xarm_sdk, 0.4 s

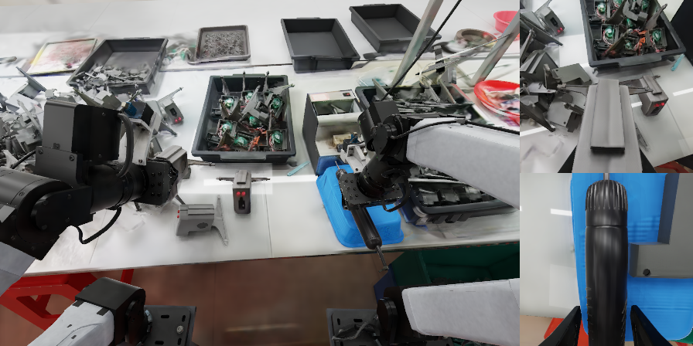R 241 -205 77, 16 3 -99, 18 -98 0, 47. L 224 181 198, 71 -14 -69, -18 -98 2, 40. Camera -73 -6 569, 63 2 -78, 2 -100 -1
right.set_servo_cartesian([240.8, -205.3, 76.9, -180.0, -9.5, 10.6])
right.set_gripper_position(424)
left.set_servo_cartesian([223.6, 180.5, 197.8, 178.6, -46.1, -9.3])
left.set_gripper_position(361)

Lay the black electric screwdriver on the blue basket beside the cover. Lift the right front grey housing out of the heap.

right.set_servo_cartesian([236.4, -203.6, 99.8, -180.0, -13.3, 10.0])
right.set_gripper_position(435)
left.set_servo_cartesian([206.0, 70.3, 175.0, 180.7, -48.7, -41.9])
left.set_gripper_position(0)
